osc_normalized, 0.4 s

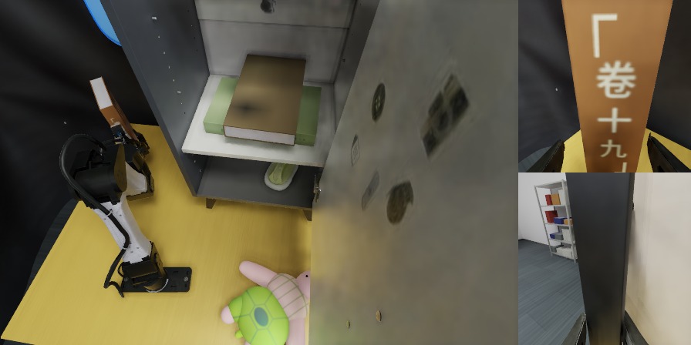R -149 -153 488, -45 90 0, 90 45 0, 28. L 449 481 131, 85 53 -1, 53 -85 -1, 71. Camera -165 -6 834, 55 2 -84, 0 -100 -2

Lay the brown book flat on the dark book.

[0.000, 0.000, 0.000, 0.000, 0.000, 0.000, 1.00, 0.054, 0.031, -0.002, 0.000, 0.000, 0.000, -0.56]
